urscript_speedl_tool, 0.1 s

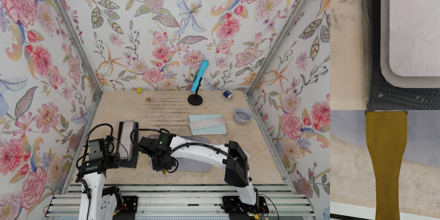R -12 755 265, -2 100 2, 98 1 18, 17. L -263 758 310, -2 87 50, 100 0 3, 39. Camera 863, 0 77 64, 100 1 0

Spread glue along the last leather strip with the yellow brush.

speedl(in_tool([-0.004, 0.004, 0.001, 0.00, 0.00, 0.00]), a=5) # right
rq_move(221) # right
speedl(in_tool([0.000, 0.000, 0.000, 0.00, 0.00, 0.00]), a=5) # left
rq_move(149) # left
